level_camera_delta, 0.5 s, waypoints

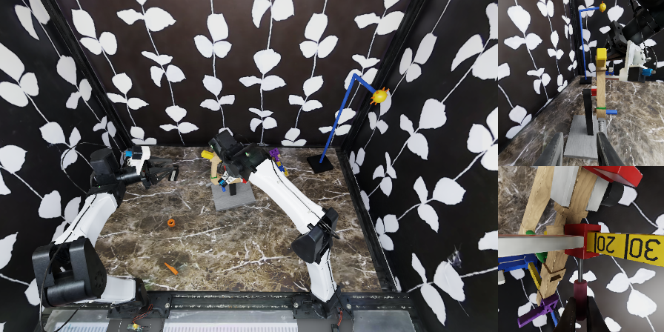R 8 586 523, 20 62 76, -70 -45 55, 11. L -265 590 485, 91 7 40, 40 10 -91, 32. Camera 892, 1 77 64, 100 -1 0

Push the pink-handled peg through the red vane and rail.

R498505502500500500489 L500500500500500500501
